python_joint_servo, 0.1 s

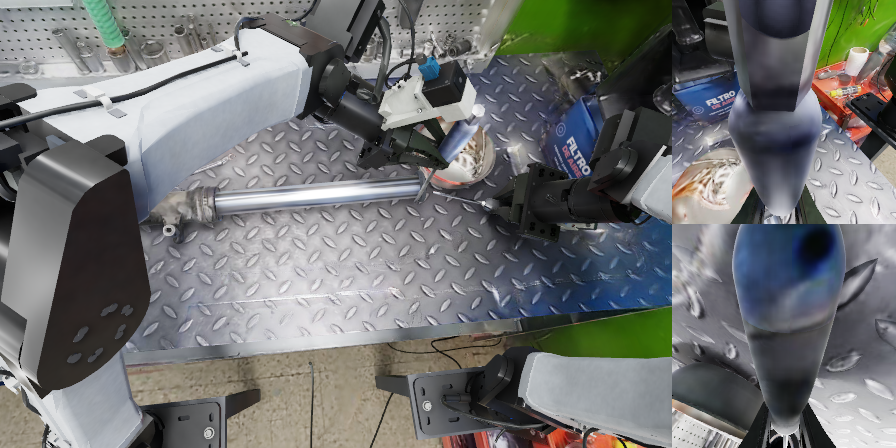R joints -30 87 43 -33 -24 77, 273 -312 34, 38 24 -89, -91 28 -31, 21. L joints -36 118 93 -34 64 61, 286 -171 180, -35 -86 -38, -91 41 -9, 21. Camera 59 0 552, 37 -8 -93, -10 -99 5
right.servo_j([-0.530, 1.523, 0.758, -0.576, -0.416, 1.336])
right.gripper.move(0.021)
left.servo_j([-0.636, 2.055, 1.628, -0.589, 1.116, 1.064])
left.gripper.move(0.021)

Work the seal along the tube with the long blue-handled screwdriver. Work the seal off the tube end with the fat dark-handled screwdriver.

right.servo_j([-0.507, 1.545, 0.790, -0.580, -0.420, 1.333])
right.gripper.move(0.000)
left.gripper.move(0.000)
